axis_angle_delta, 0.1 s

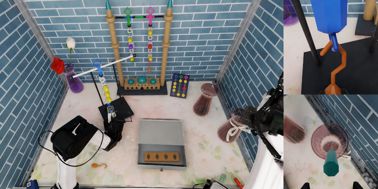R 226 -455 322, 55 -33 -77, -55 -84 -3, 50. L 419 178 58, 90 33 -29, 31 -95 -11, 17. Camera -89 -39 847, 65 3 -76, 1 -100 -3

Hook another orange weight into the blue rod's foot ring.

right position: 0.0 0.0 0.0; rotation: 0.28 0.93 0.24 0.1; gripper: 5.1
left gripper: 1.4
